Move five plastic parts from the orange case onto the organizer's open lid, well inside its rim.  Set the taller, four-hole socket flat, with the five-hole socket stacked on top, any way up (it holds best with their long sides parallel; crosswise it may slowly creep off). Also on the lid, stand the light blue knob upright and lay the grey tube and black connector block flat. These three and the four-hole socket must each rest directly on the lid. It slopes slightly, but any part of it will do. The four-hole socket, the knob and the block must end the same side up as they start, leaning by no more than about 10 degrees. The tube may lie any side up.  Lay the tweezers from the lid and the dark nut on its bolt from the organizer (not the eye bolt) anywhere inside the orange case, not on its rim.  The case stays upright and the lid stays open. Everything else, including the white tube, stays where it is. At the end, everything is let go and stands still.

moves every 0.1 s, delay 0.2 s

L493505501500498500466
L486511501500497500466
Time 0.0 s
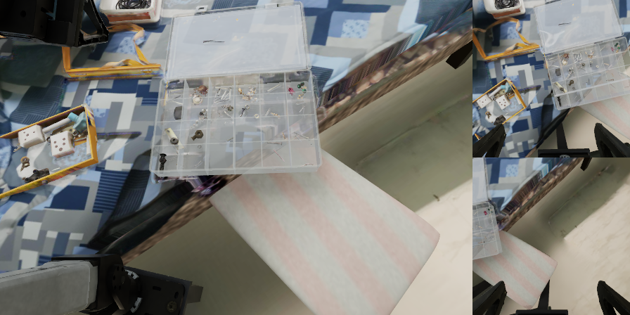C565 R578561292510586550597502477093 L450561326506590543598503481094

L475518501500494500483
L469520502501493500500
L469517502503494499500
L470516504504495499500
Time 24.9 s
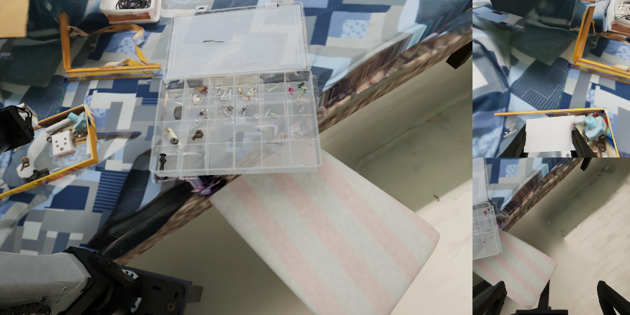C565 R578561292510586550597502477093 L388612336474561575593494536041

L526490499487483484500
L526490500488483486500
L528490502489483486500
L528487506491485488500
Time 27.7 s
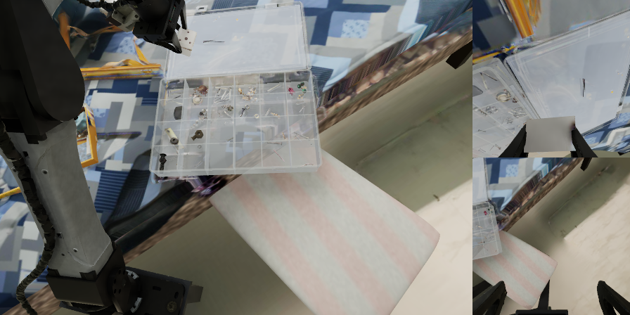C565 R578561292510586550597502477093 L462615372522597510524485596041

L528508497488491489500
L525509495487491489500
L520506497490492491500
L520509496489493492500
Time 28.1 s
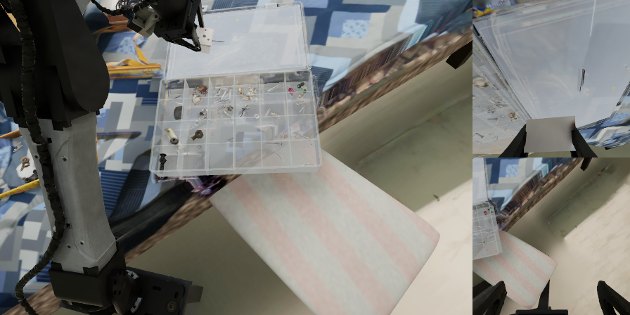C565 R578561292510586550597502477093 L471619375531595504514491599041

L519508495490494492500
L517506496491494492500
L514507494491495493500
L512506495492495493500
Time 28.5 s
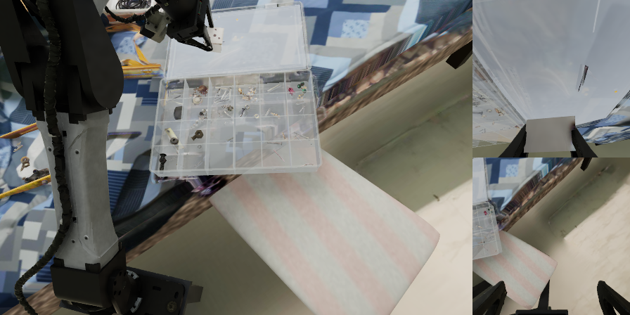C565 R578561292510586550597502477093 L476623377537593501507496600041

L512505496493496494500
L510503495493497495500
L510503496494497495500
L510504496494497495500
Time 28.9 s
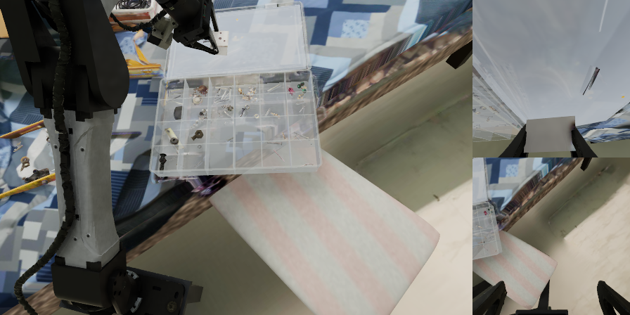C565 R578561292510586550597502477093 L478625377541591499503500600041

L509504494494497495500
L508504495494498496500
L508504495495498496500
L507502495495498496500
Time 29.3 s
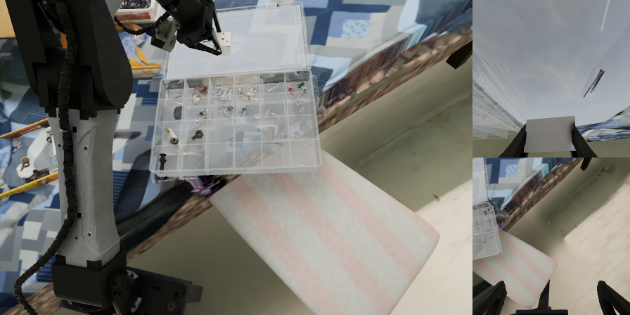C565 R578561292510586550597502477093 L480627377544590498501502600041

L506501494495499497500
L505501493495499497500
L505501493496499498500
L505500493496499498500
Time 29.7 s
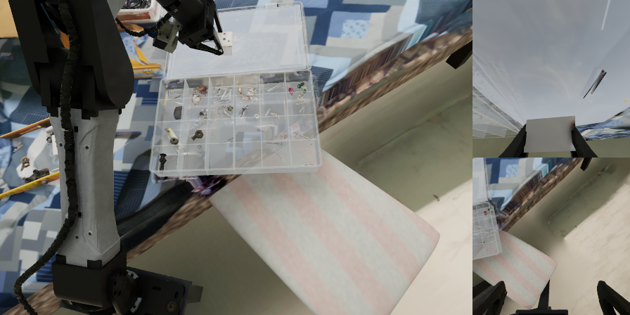C565 R578561292510586550597502477093 L480628378545589498500503600041

L504500493496499498500
L504500492495499498500
L504500492495499498500
L504500492495500498500
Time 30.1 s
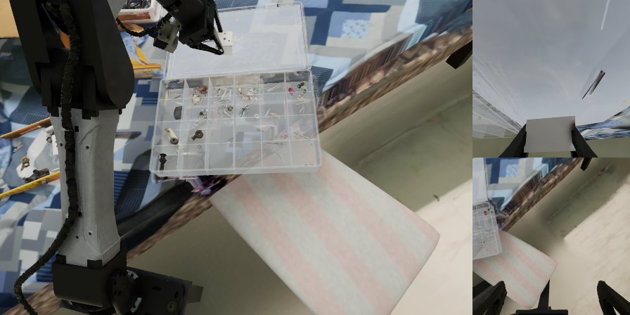C565 R578561292510586550597502477093 L480628378545589498500502600041

L504500492495500498500
L504500492495500498500
L504500491495500498500
L504500491495500498500
L504500492496500499500
L503500493496500499500
L503500493496500499500
L503500493496499499500
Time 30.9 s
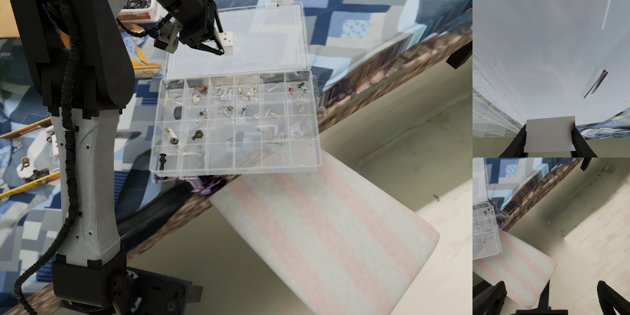C565 R578561292510586550597502477093 L481628378546589497500503600041

L503500493496499499500
L503500494497499499500
L502500494497500499500
L503500494497500499500
L503500494497500499500
L502500494497500499500
L503500494497500499500
L503500494497500499500
L503503494497500499500
L503506494497500499500
L503507494497500499500
L502510493497500499500
L502512493497500499500
L503510494497500499500
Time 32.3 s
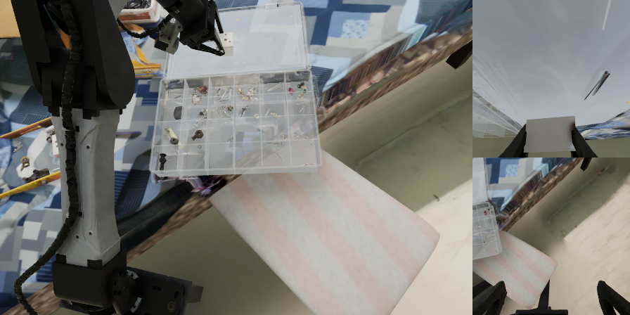C565 R578561292510586550597502477093 L481628378546589497500503600041

L503508496
L503508496
L503509495
L503511494497500499500
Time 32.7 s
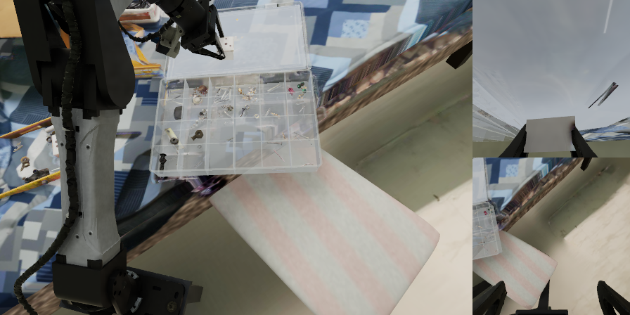C565 R578561292510586550597502477093 L481631377546589497500504600041

L503511495497500499500
L503512494497500499500
L503513493497500499500
L502515493496500499500
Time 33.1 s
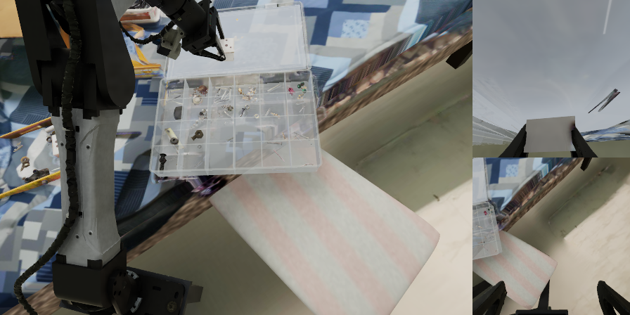C565 R578561292510586550597502477093 L481632378546589497500503600041

L500515492496500501500
L500500500500500500500
hold
hold
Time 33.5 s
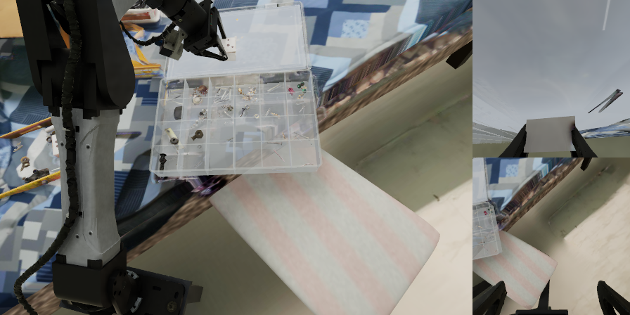C565 R578561292510586550597502477093 L482633378549587498500503600041

hold
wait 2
L500501499499500500514
L500501499499500500514
L500501499499500500509
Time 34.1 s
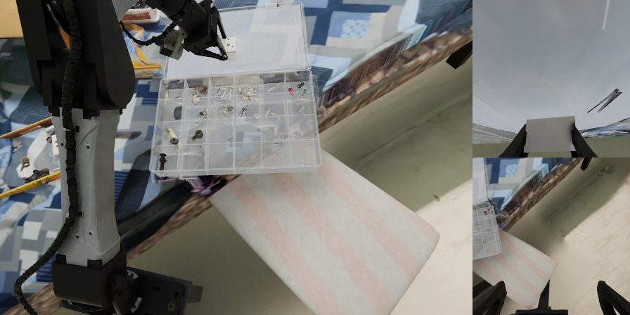C565 R578561292510586550597502477093 L482633378549587498500502600041

hold
hold
hold
L497496498
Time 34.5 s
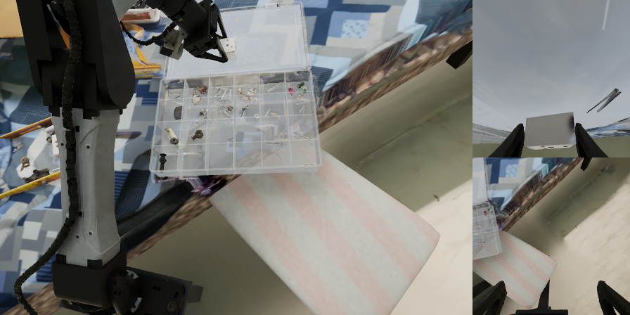C565 R578561292510586550597502477093 L482633379549587498500502600054

L495491498
L489484499501503500500
L484480499503506500500
L479483499506513501500
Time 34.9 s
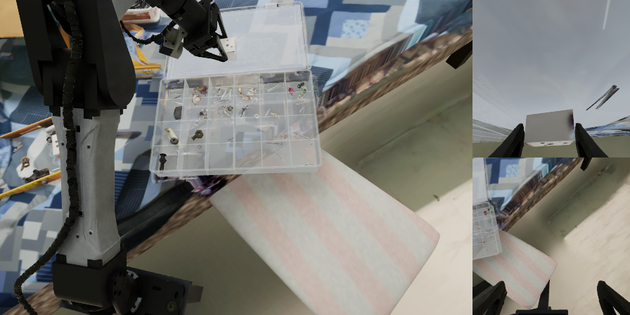C565 R578561292510586550597502477093 L482631379549587498500502600054

L477486498509518501500
L483491497511523501500
L489497495512525501500
L495498496516533502500
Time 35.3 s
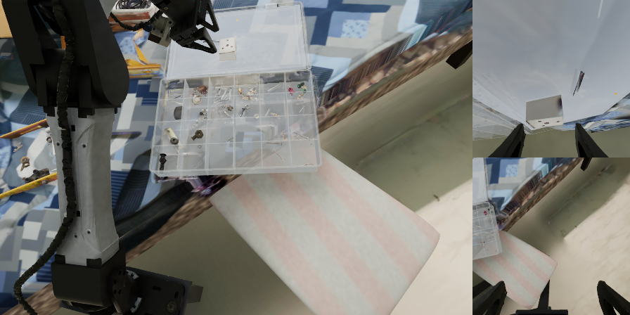C565 R578561292510586550597502477093 L477626380548588499511495599054

L497498497521540502500
L497498498527550502500
L497498499531557502500
L497498499534562503500
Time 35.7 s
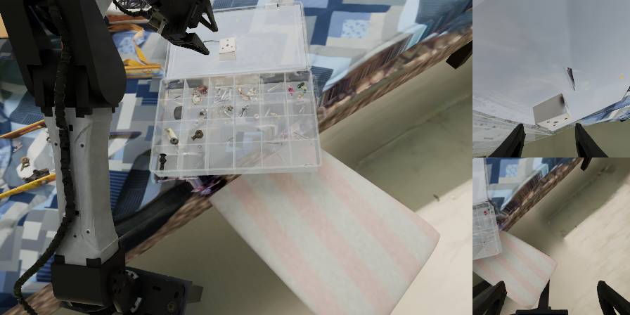C565 R578561292510586550597502477093 L476625380546589498541481589054

L498498499535564503500
L497498500536565503500
L497498500537566503500
L497498500537567503500
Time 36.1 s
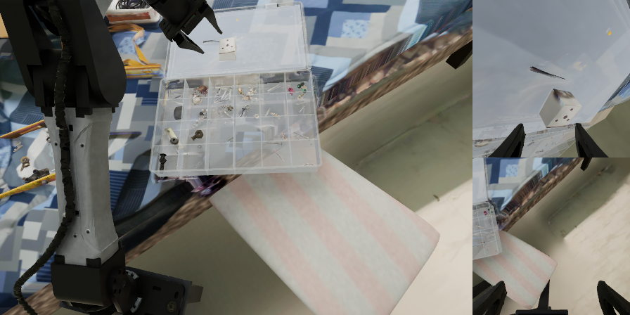C565 R578561292510586550597502477093 L478624380545589499577462551054

L497498500537567503500
L498498500535563502500
L497498500533558502500
L497500505530546499500
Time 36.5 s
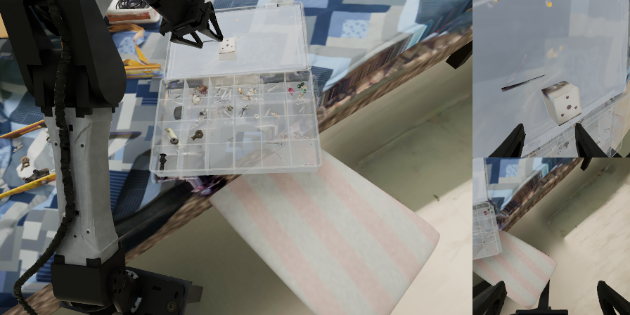C565 R578561292510586550597502477093 L480623379544590502587458475054

L496501510527535497500
L494501518526527493500
L495496524526522491500
L498493522522516491500
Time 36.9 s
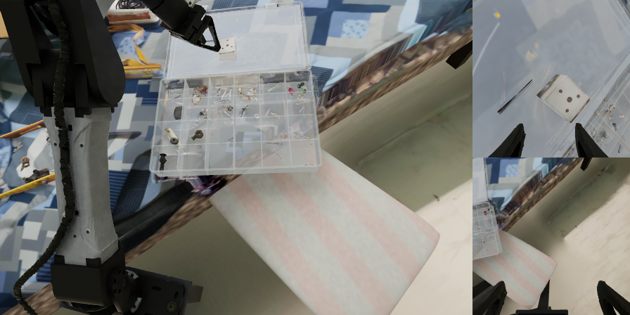C565 R578561292510586550597502477093 L480626377545589504566469432054

L500496519518514492500
L503498515515513492500
L503499515514512492500
L501499514513511493500
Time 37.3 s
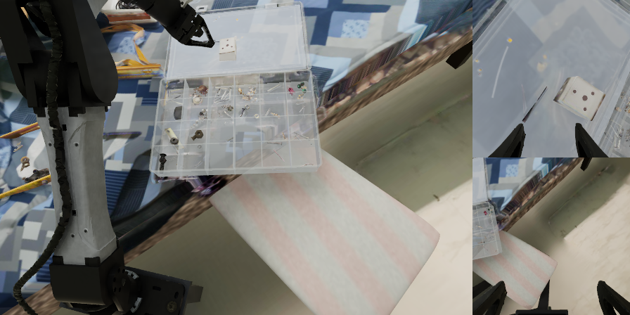C565 R578561292510586550597502477093 L478625382551585512554480418054

L500496515513510493500
L500494516514509493500
L501493515513508493500
L502494512511507494500
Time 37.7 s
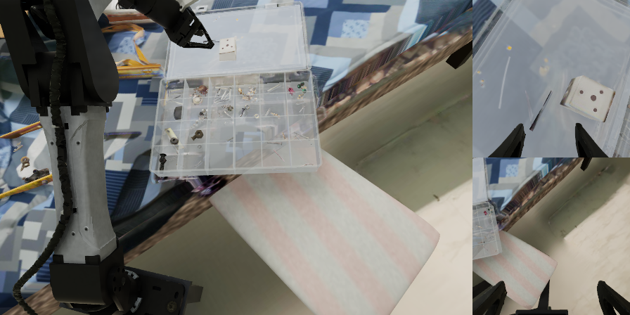C565 R578561292510586550597502477093 L477627384555582514545484412054

L502495511509506494500
L502494509507504495500
L502493508506503495500
L501493506505502496500
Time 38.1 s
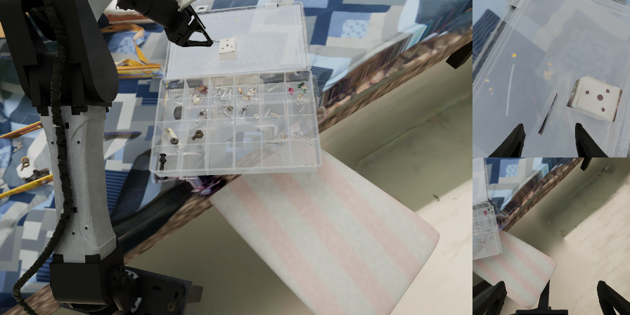C565 R578561292510586550597502477093 L477627386558580516540489409054

L501493506505502496500
L501493506505501496500
L501493506504501496500
L501493506504501496500
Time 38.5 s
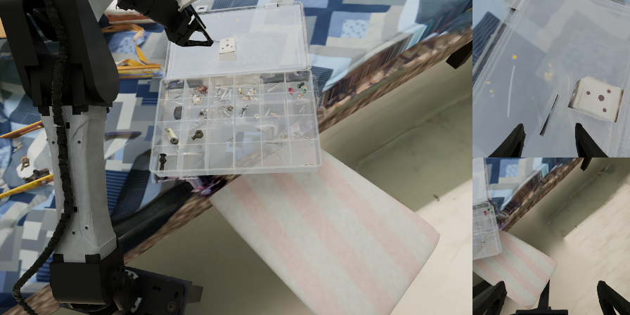C565 R578561292510586550597502477093 L477627386558580516539490409054

L501493505504501496500
L501494505504501496500
L501494505504501496500
L501494504503501496500
L501494504503501496500
L501494504503501496500
L501494505504501496500
L501494505504501496500
L501494505504501496500
L501494504503501496500
L501494504503501496500
L500495503503501497500
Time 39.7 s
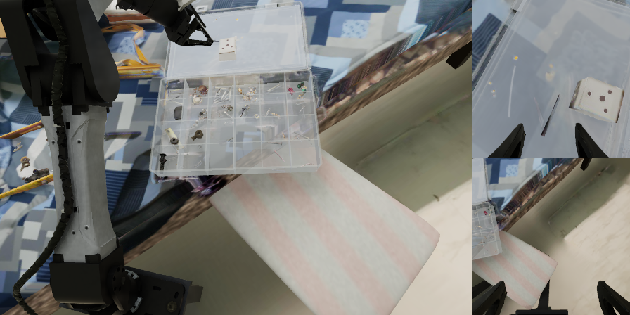C565 R578561292510586550597502477093 L477627386558579517539490409054

L501495503503501497500
L501495503503501497500
L501495503503501497500
L501496502502501497500
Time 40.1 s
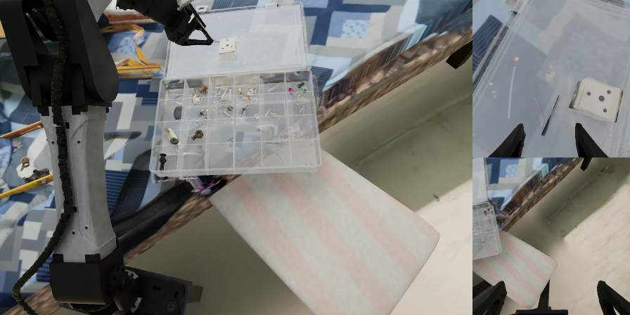C565 R578561292510586550597502477093 L477627386559579517539490408054

L500496502502501497500
L500496502502501498500
L499499503503502497495
L499502503503503497495
L499503503503504496490
L499505503503503496490
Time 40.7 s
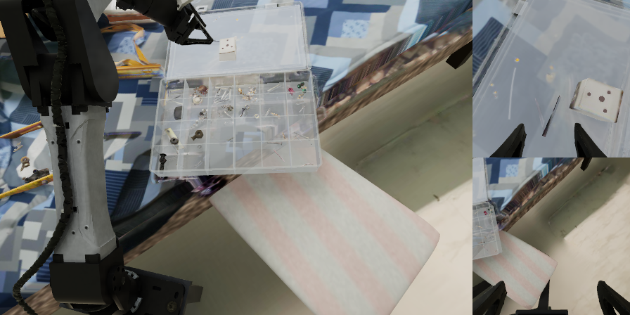C565 R578561292510586550597502477093 L477627386560578517538491408051

L500505503503503496490
L500503503503503497492
L501505502502502497495
L501507502502502497500
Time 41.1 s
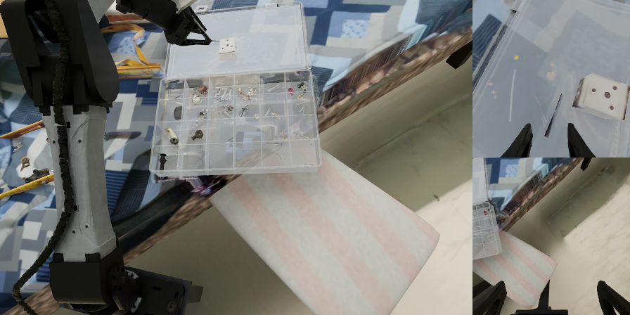C565 R578561292510586550597502477093 L477629387561577517537491407037

L501506502502501497500
L501507502502501497500
L500509501
L500510500
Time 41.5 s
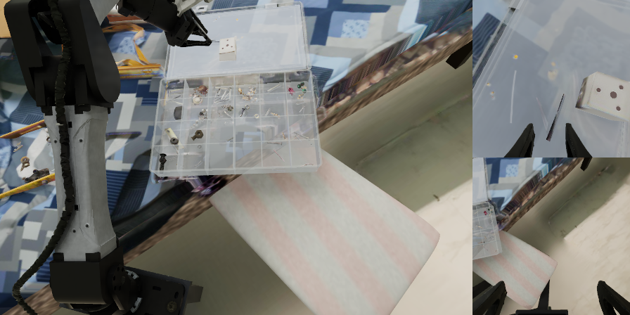C565 R578561292510586550597502477093 L477630387562577517536492407034

L500511499
L500513499
L500513498
L500516498
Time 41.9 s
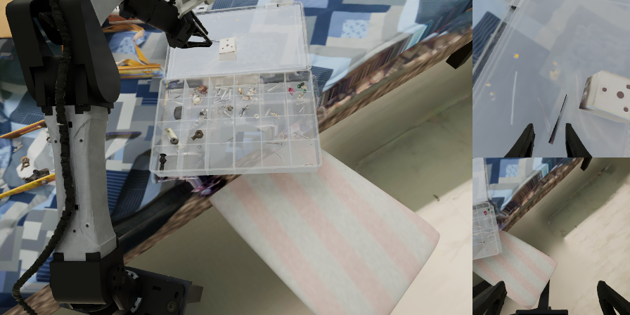C565 R578561292510586550597502477093 L477632388562576518535493407034

L500519497
L500500500500500500500
L500500500
hold
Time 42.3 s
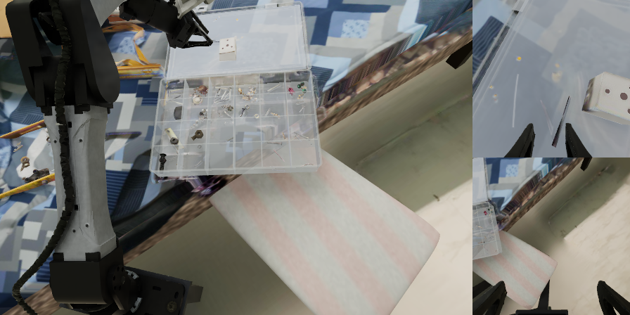C565 R578561292510586550597502477093 L477632388564575519535494407034

hold
hold
L500501500500500500495
L500501500500500500495
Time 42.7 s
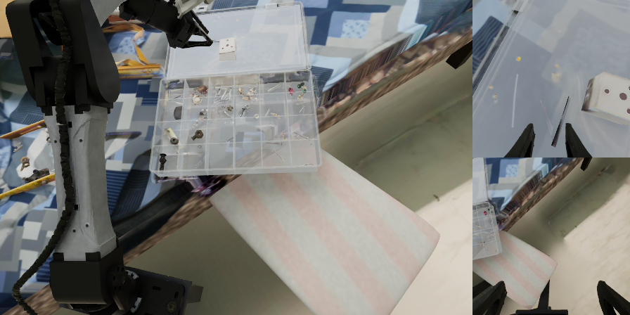C565 R578561292510586550597502477093 L477632388564575519535493407034

L500501500500500500491
L500501500500500500491
L500501500500500500491
L500501500500500500491
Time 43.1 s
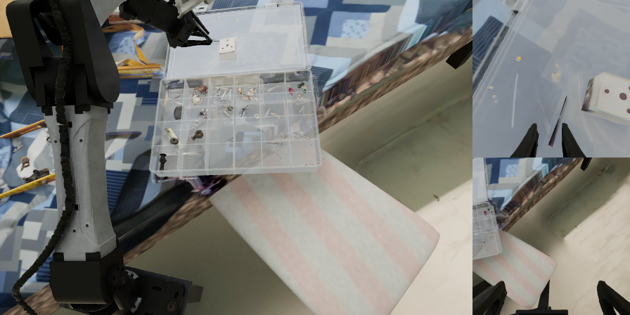C565 R578561292510586550597502477093 L477632388564575519535493407025

L500501500500500500491
L500501500500500500491
L500501500500500500495
L500501500500500500495
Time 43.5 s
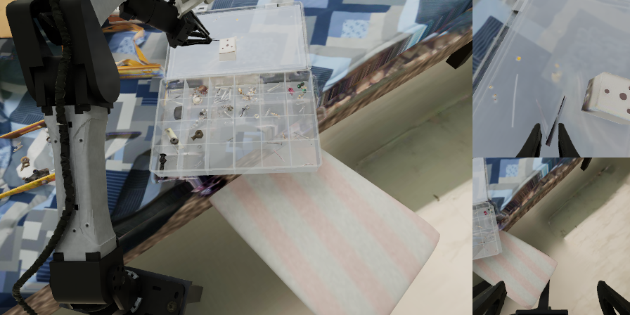C565 R578561292510586550597502477093 L477632388564575519535493407020

L500501500500500500495
L500501500500500500506
hold
hold
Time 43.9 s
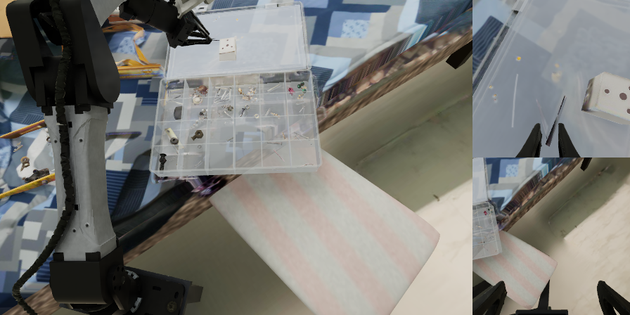C565 R578561292510586550597502477093 L477632388564575519535493407020

L499492498
L499483495
L497472494500494500500
L495462493500488501500
L488453488501481501500
L481445492504476502500
L472444493508474502500
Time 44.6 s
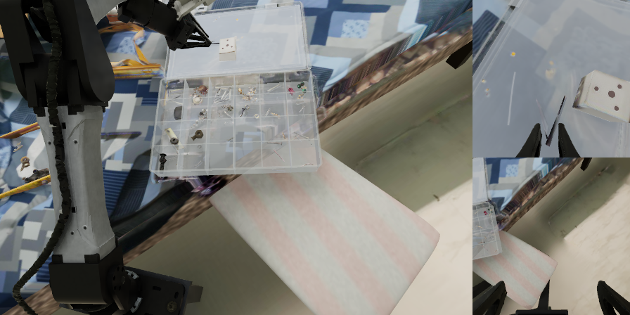C565 R578561292510586550597502477093 L476631385563576518540489409020

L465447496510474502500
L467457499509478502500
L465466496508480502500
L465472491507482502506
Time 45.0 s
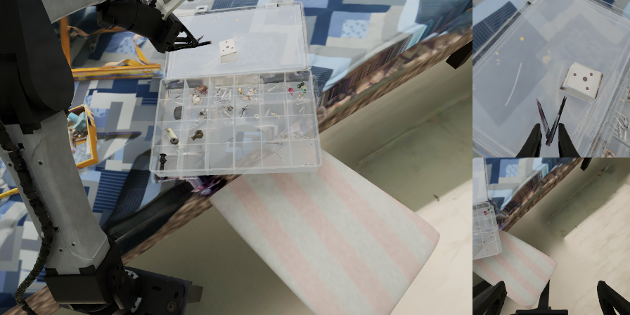C565 R578561292510586550597502477093 L470621378555578530559488420018

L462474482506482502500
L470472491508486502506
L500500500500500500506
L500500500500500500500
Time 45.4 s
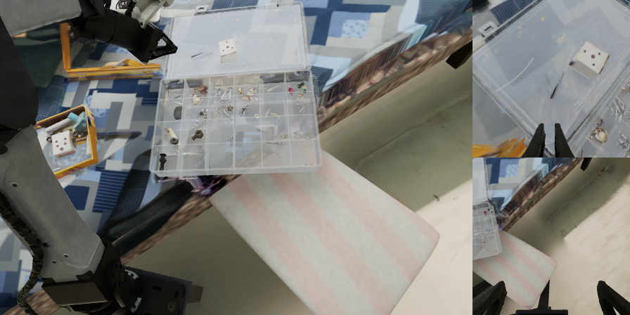C565 R578561292510586550597502477093 L459619372548579538572489432013

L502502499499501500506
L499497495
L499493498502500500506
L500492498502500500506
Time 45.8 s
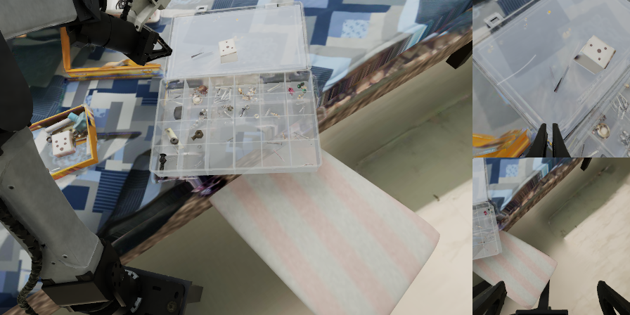C565 R578561292510586550597502477093 L458621372547580538574488434008

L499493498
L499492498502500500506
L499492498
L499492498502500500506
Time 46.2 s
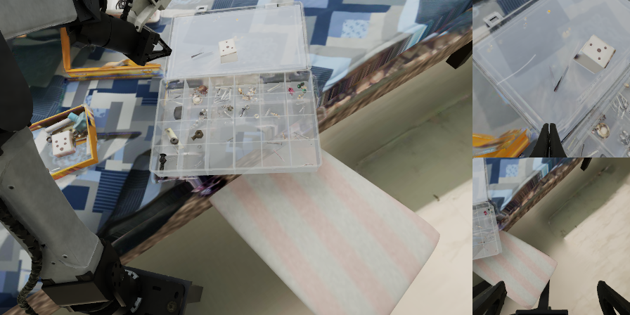C565 R578561292510586550597502477093 L458621372547580538574488434003

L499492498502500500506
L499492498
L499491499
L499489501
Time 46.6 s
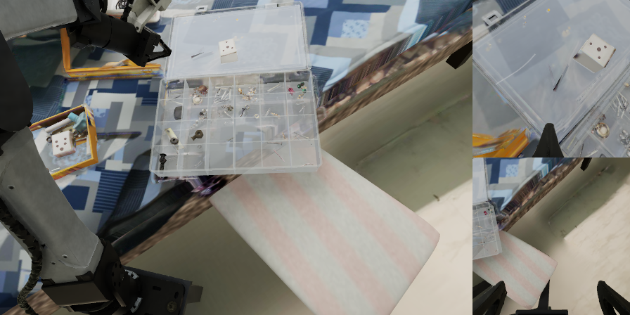C565 R578561292510586550597502477093 L458621372547580537574488434000

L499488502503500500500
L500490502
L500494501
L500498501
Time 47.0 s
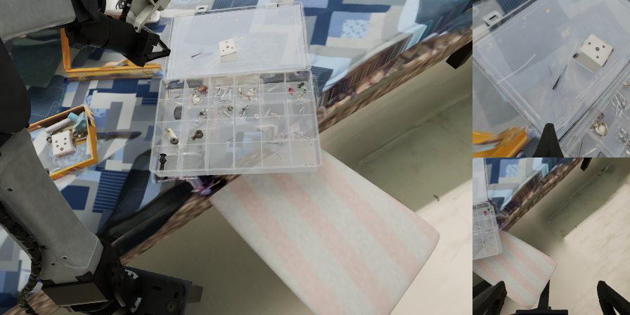C565 R578561292510586550597502477093 L458620371547580538574488434000

hold
L501498501
L505500503500502502534
L510501506499504504534
L516504510497507506519
L520506514496509508500
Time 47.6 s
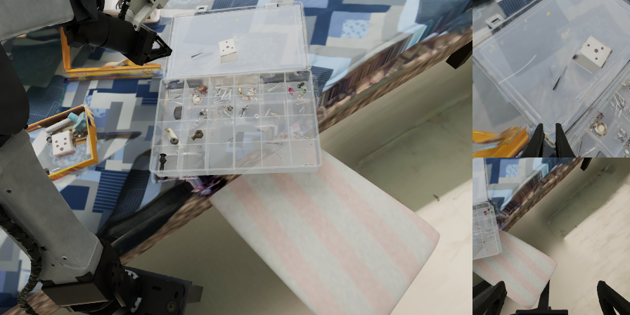C565 R578561292510586550597502477093 L458619371547580538574489434024

L516514509495508507500
L513523503492507507500
L510524500491506508500
L509520503493505507500
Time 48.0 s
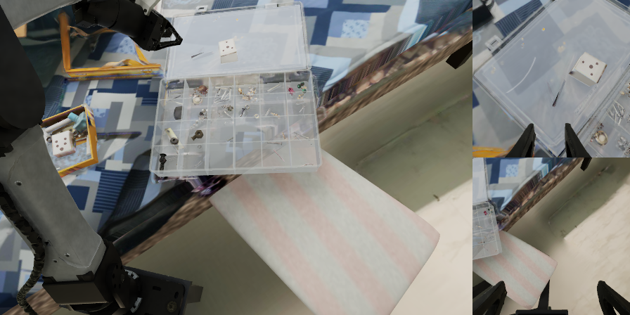C565 R578561292510586550597502477093 L463616376546581537570494428033

L509518503494505506500
L510518502494505506500
L509519503494505506500
L509519502494505506500
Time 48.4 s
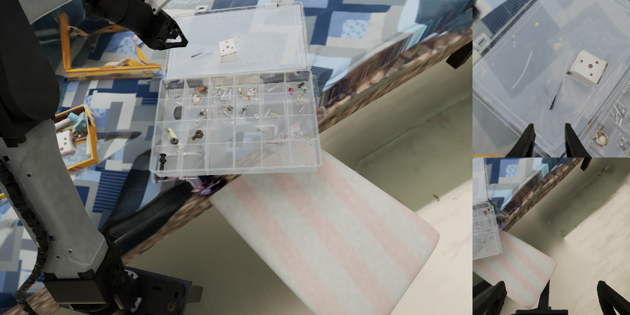C565 R578561292510586550597502477093 L466618376543585531566494425033

L509519501493505506500
L507518501494504505500
L506518500494503504500
L504518498495502503500
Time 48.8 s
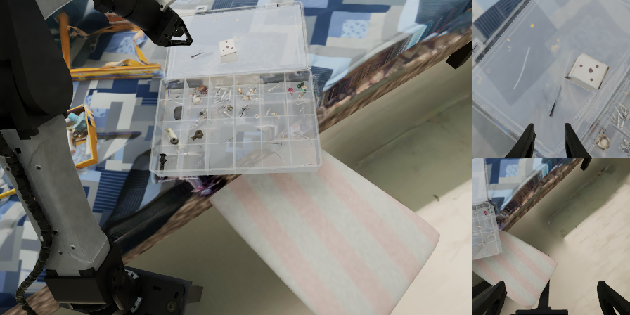C565 R578561292510586550597502477093 L468619378541587528563495423033

L503517499495502503500
L503516499496501503500
L503516500496501502500
L503516500497501502500
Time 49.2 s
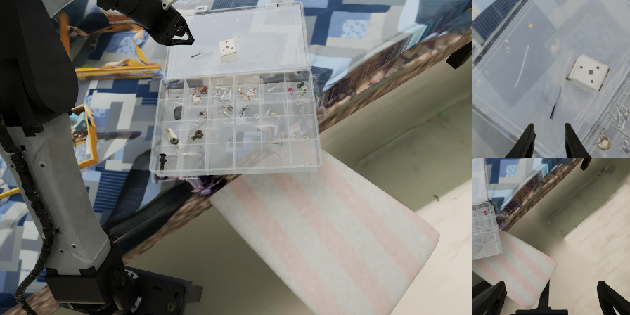C565 R578561292510586550597502477093 L469619378540588527562495422033

L503516500497501502500
L503516499496501502500
L503516499496501502500
L503516499496501502500
L503516499496501502500
L503516500496501502500
L503516500497501502500
L503516500497501502500
L503516500497501502500
L503516499496501502500
L503516499496501502500
L503516499496501502500
L503516499496501502500
L503516500496501502500
L503516500497501502500
L503516500497501502500
L503516500497501502500
L503516499496501502500
L503516499496501502500
L503516499496501502500
L503516499496501502500
L503516500496501502500
L503516500497501502500
L503515500497501502500
L503515500497501502500
L504519499496502502500
L505522499495502502500
L505523499495502502500
L506524499495502502500
L506524500496502502500
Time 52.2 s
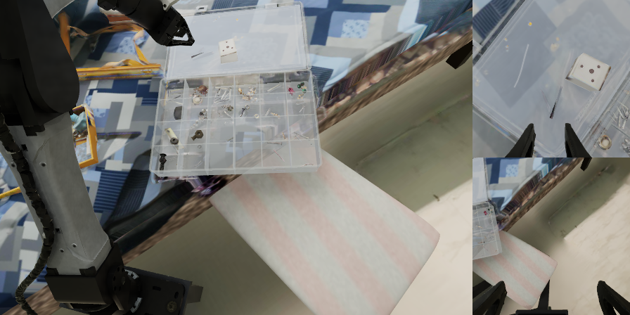C565 R578561292510586550597502477093 L469620378540588526562495422033

L505523500496503502500
L505524500496503502500
L505525500495503503500
L505523500496502502500
